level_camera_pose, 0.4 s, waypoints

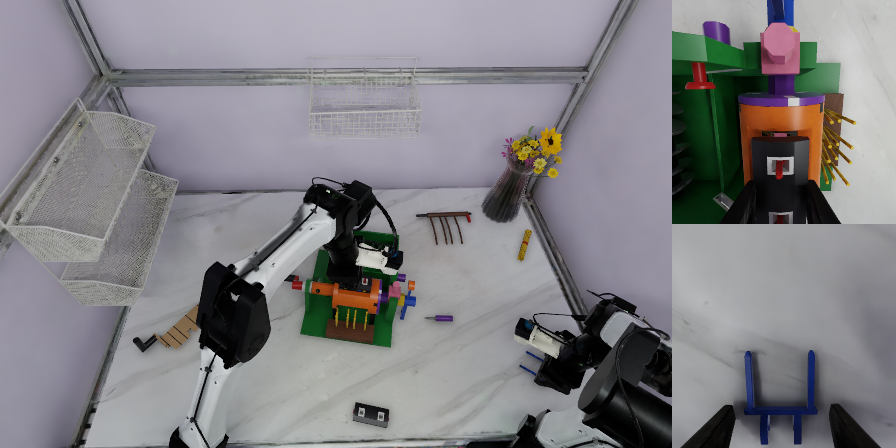R 466 861 303, -15 98 11, 61 0 79, 64. L 43 734 453, 24 97 -3, -16 1 -99, 35. Camera 878, 0 77 64, 100 0 0
R617715326485598511561500579064 L511684363524597497484501401035

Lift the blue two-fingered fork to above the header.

R617715326485598511561500579005 L510685365523597493485497401000
